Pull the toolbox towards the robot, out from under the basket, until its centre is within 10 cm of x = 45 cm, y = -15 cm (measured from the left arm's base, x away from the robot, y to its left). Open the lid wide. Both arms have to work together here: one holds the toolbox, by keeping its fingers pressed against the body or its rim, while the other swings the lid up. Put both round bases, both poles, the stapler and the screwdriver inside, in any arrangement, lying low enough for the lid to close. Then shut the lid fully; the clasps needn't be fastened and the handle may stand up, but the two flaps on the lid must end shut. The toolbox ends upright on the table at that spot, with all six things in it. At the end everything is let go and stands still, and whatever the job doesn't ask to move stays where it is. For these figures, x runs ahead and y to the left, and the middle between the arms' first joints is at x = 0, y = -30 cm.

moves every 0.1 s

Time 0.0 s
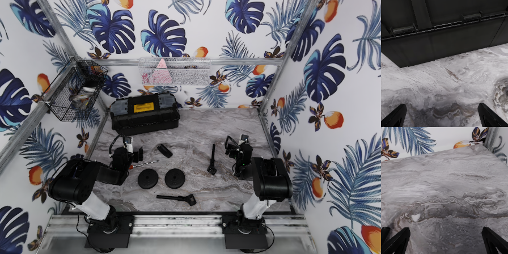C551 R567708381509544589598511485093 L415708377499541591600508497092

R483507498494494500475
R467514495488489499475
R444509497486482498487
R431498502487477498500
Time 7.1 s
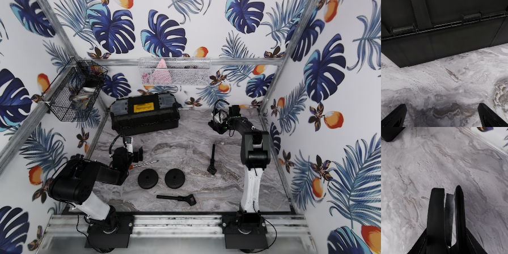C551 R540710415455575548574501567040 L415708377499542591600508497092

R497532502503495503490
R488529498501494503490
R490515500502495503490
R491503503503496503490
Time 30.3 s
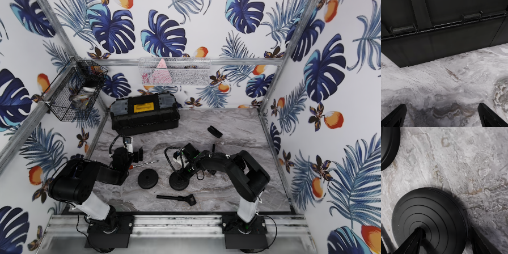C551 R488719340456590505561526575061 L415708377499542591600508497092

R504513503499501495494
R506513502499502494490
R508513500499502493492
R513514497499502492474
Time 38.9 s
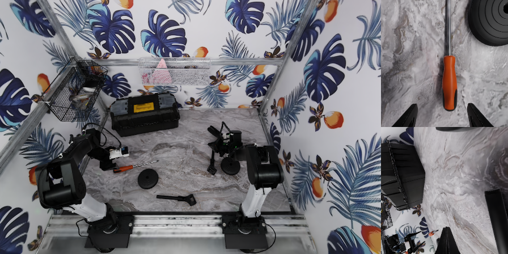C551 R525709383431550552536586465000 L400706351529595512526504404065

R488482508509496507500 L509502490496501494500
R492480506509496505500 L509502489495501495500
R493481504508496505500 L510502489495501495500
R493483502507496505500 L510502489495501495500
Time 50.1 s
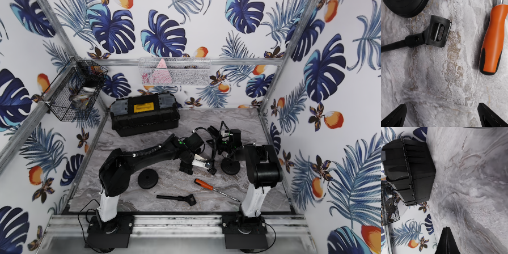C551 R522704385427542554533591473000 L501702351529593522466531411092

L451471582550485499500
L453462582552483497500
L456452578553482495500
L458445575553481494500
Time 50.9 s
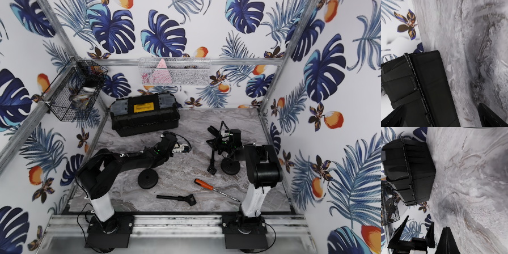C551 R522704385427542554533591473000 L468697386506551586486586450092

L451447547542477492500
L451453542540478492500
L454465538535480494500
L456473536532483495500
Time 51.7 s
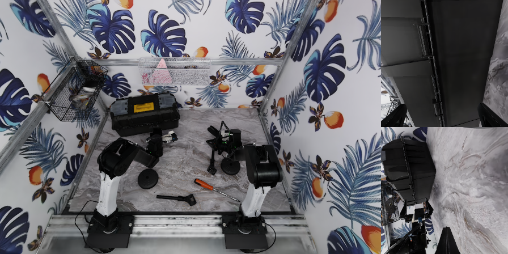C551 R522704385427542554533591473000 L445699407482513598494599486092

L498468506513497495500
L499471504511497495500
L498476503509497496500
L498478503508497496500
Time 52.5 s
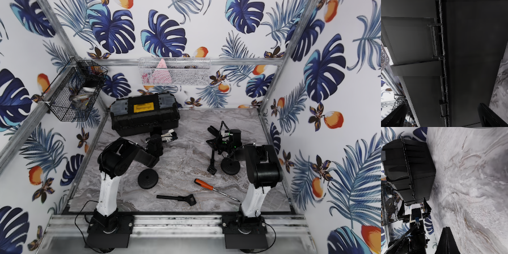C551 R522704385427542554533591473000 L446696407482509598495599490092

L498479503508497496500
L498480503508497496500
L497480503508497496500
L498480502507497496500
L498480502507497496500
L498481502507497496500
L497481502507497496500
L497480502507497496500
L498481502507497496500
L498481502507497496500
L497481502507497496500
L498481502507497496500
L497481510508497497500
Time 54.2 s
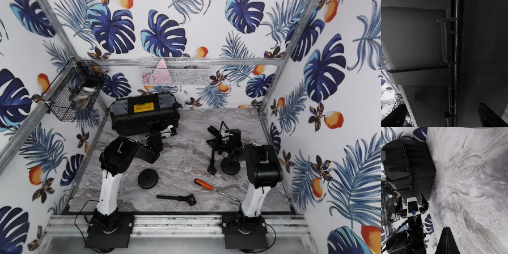C551 R522704385427542554533591473000 L443694414479506598496600493092

L497484512499499499500
L499482508496500498500
L499478507494500496500
L498471508492499493500
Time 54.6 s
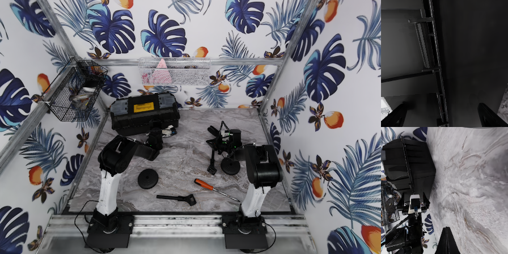C551 R522704385427542554533591473000 L443698415480515597493598484092

L496470510489498492500
L495468512489497491500
L493468512489497490500
L491466513492496490500
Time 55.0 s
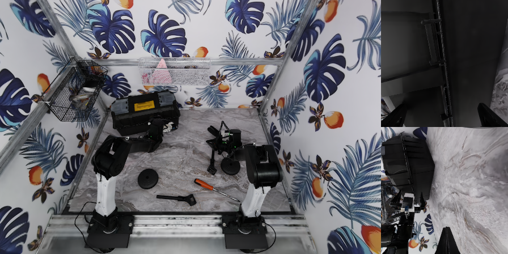C551 R522704385427542554533591473000 L445695418482534592497594465092

L490463514495496491500
L489463512500495492500
L490463513504496493500
L492466512508497493478
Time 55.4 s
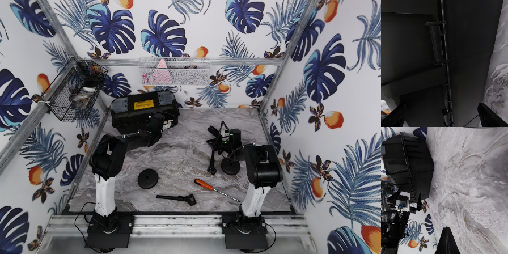C551 R522704385427542554533591473000 L444694419480543588500590457087

L493468512510498493478
L493472510510498494488
L495476507509497495500
L494479506509497496500
L493482506509497496500
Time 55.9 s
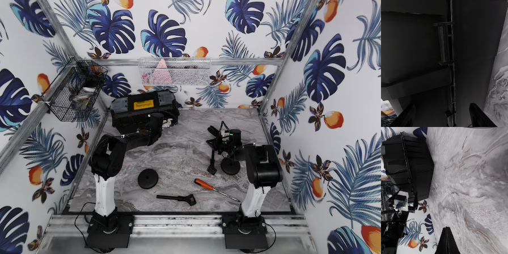C551 R522704385427542554533591473000 L444693420481542589501590457070

L494482506509497496500
L494481506508497496500
L494482506508497496500
L494481506508497496500
L494481506508497496500
L494481506508497496500
L494481506508497496500
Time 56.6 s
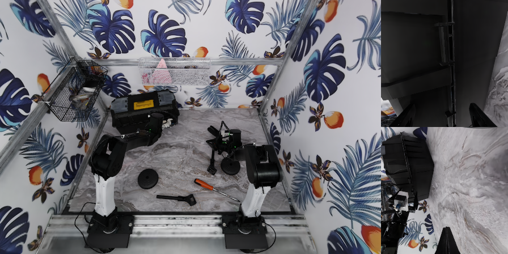C551 R522704385427542554533591473000 L444693420481541589502591458070

L494481506508497496500
L494482505508497496500
L495482505507497497500
L495483505506497498500
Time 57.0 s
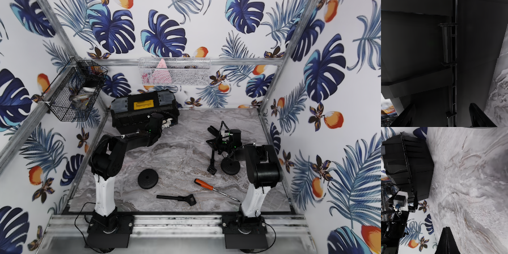C551 R522704385427542554533591473000 L444693420482540590503591460070

L495483505506497498500
L495483505506497498500
L495483505506497498500
L495484505505497498500
L495483505505497498500
L495484505505498498500
L495484504505498498500
L495484504505498498500
L495484504505498499500
L496477504513497499523
L496469504521496500523
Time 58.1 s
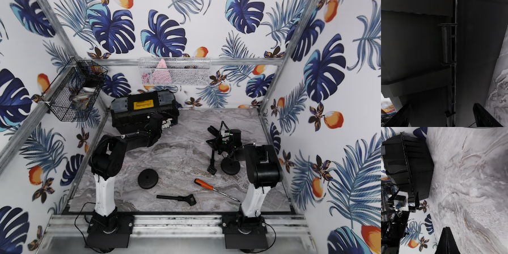C551 R522704385427542554533591473000 L443692420481537591504593463086

L498468502524496501512
L502472499524497503500
L506487495519499505500
L509498495516500506500
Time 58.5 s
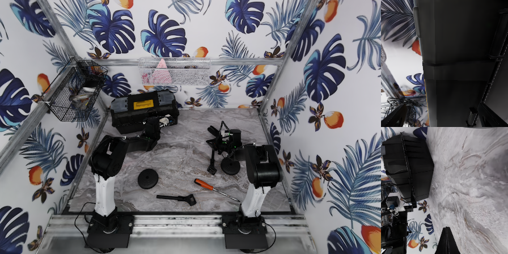C551 R522704385427542554533591473000 L440684421477517596506599484092

L508509499512500507500
L508516502510501508500
L508519505506501508500
L507519506503501508500
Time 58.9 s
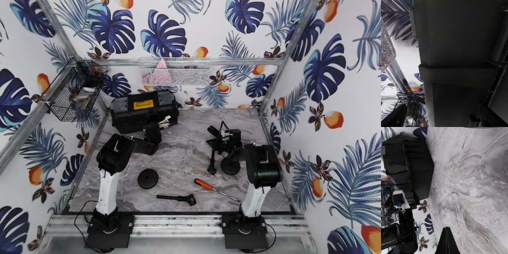C551 R522704385427542554533591473000 L440685422475501597502600499092

L508509505499502506500
L507502508496502505500
L506496509496503503500
L506489510496503503500
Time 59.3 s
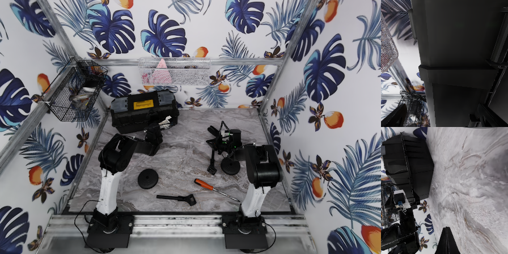C551 R522704385427542554533591473000 L441685421474500597500600501092

L506489510497503502500
L506490509498503502500
L506490509499503501500
L506490508499503501500
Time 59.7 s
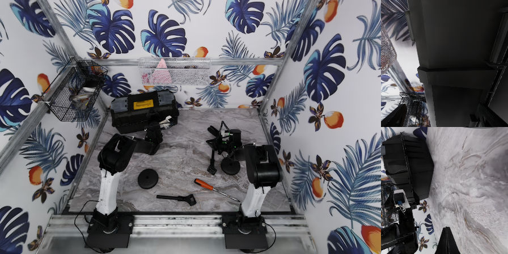C551 R522704385427542554533591473000 L441685422474502597499600498092

L506490508499503501500
L506490508500504501500
L506490508500504501500
L506490508500504501500
L506490508500504501500
L506490508500504501500
L506490508500504501500
L506490508500504501500
L506490508500504501500
L506489500503504500500
L506488492505504500500
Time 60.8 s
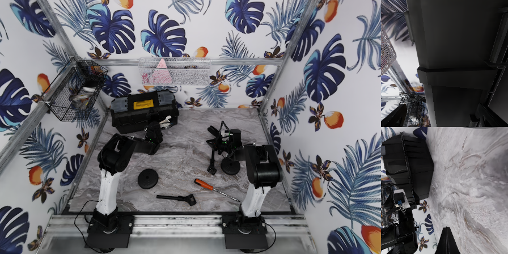C551 R522704385427542554533591473000 L441685422474502596499600497092

L507498490505505501500
L508509489503504502500
L509516497501504503500
L510524503498504504500
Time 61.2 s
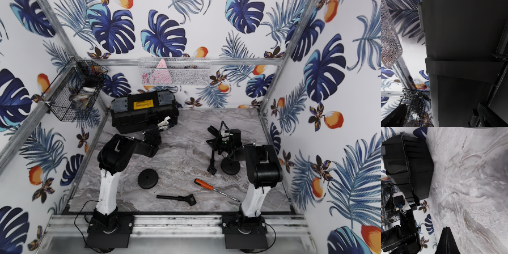C551 R522704385427542554533591473000 L439684420475496597501600504092

L509525510497504504500
L507521514496503504500
L507510512498503503500
L509506508498503503500
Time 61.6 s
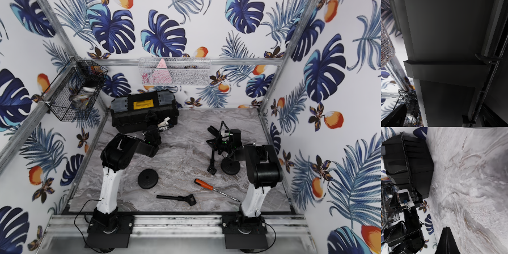C551 R522704385427542554533591473000 L438688422475497597500600504092

L511507505497503503500
L511507505497503503500
L511507505497503503500
L511508505497503503500
L511507505497503503500
L511507504497504503500
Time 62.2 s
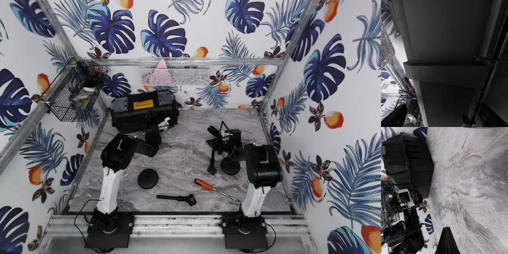C551 R522704385427542554533591473000 L438688422474497597499600503092

L510507504498504502500
L510507504498504502500
L510507504498504502500
L510507504498504502500
L510507504498504502500
L510507506493504502500
L510507507489504502500
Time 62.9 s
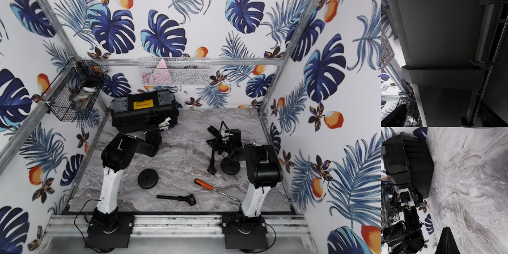C551 R522704385427542554533591473000 L439689423475498597498600502092

L507504507485503500500
L503498505484502498500
L498492504482500496500
L495487502481499495500
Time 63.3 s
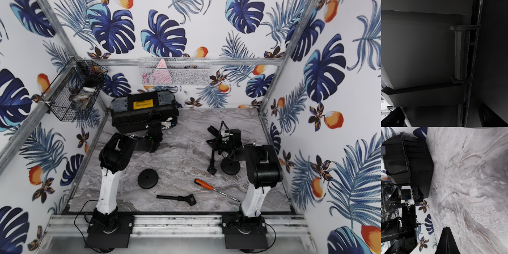C551 R522704385427542554533591473000 L442692426479513597497599486092

L494487503481498494500
L492488503481498494500
L491486504484497494500
L490482505488497494500
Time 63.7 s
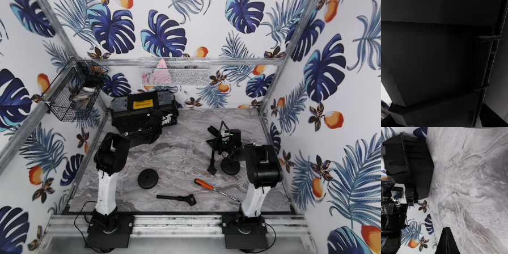C551 R522704385427542554533591473000 L443690428479533592501594467093

L490482504494497494500
L490481503498497495500
L491483502502497496478
L491485501503497497478
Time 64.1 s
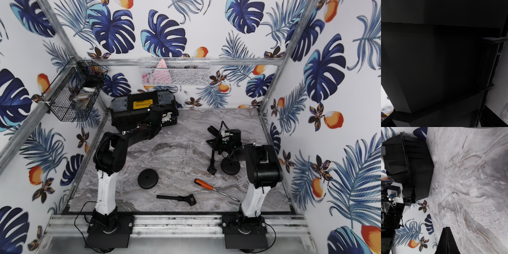C551 R522704385427542554533591473000 L443689429480539590504592460089

L491488501505497497481
L490488499505497498483
L491492498505497498483
L491495498505497498483
L491495498505497498490
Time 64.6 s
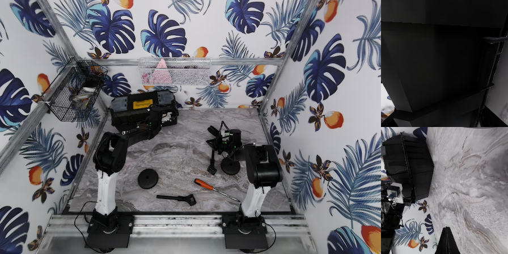C551 R522704385427542554533591473000 L443689429480539590504592461089

L491494498504497498490
L491495498504497498490
L491494498504497498490
L491494498504497498490
L491494498504497498490
L491495498504497498490
L491494498504497498490
L491494498504497498490
L491494498504497498490
L491494498504497498490
L491494498504497498490
L491494498504497498490
L497494493504502498490
L503493488504507498490
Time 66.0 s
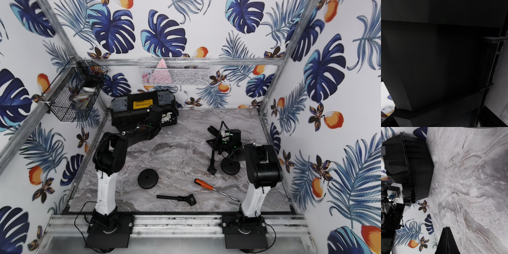C551 R522704385427542554533591473000 L443689429482538591504592462088

L508494478503512499490
L514495469500515501490
L518496462499518502490
L519496459499519502490
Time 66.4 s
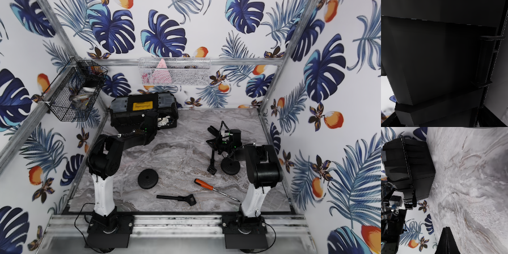C551 R522704385427542554533591473000 L442689422492536593502593464087

L523497456498522502490
L526497454498524502490
L529497453498526503490
L532497452498528503490
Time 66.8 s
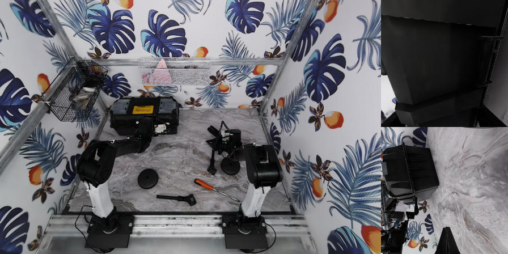C551 R522704385427542554533591473000 L443689412504536593498593464087

L534498451498530503490
L536498449498533504490
L537498447499535504490
L538499445499537505490
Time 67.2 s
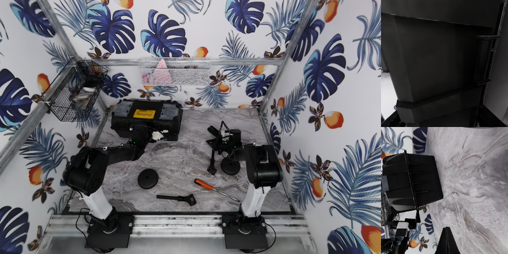C551 R522704385427542554533591473000 L445689401520537591494593464087

L539499444499538505490
L540499443500539506490
L540500442500540506490
L539501441501541506490
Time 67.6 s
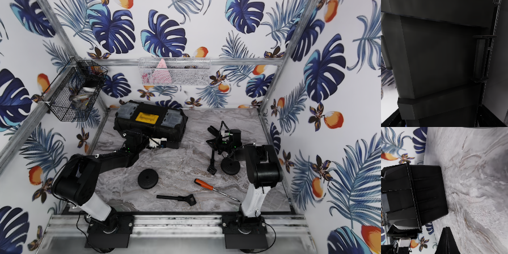C551 R522704385427542554533591473000 L449688391538538585488593464086

L537501442502540507490
L535501443502539506490
L531501449503534507490
L528500455504530506490
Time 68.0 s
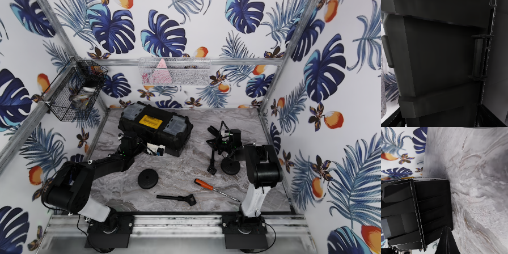C551 R522704385427542554533591473000 L452688382553538575482592466086

L525501463504525506490
L522501469505521506490
L515500478505513507490
L510499483505507507490
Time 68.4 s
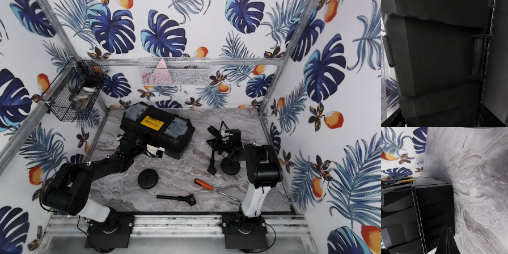C551 R522704385427542554533591473000 L453688380557538573481592466086

L516500482504504507490
L523501481504501507490
L521501482504501507490
L515501485504503507490
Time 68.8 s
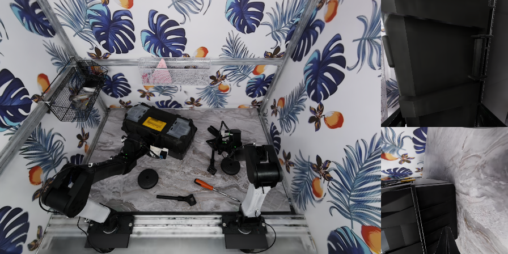C551 R522704385427542554533591473000 L457688379555538574482592466086

L507501487505504507490
L505501488504505507490
L505501488504505507490
L505501488504505507490
L505501488504505507490
L505501488504505507490
L505501488504505507490
L505501488504505507490
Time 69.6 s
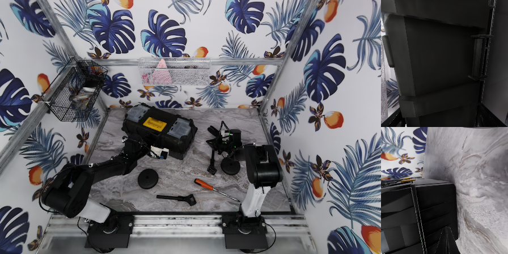C551 R522704385427542554533591473000 L457688378554538575482592466086

L505501488504505507490
L504501490504505507490
L503501494504505507490
L503501496504505507490
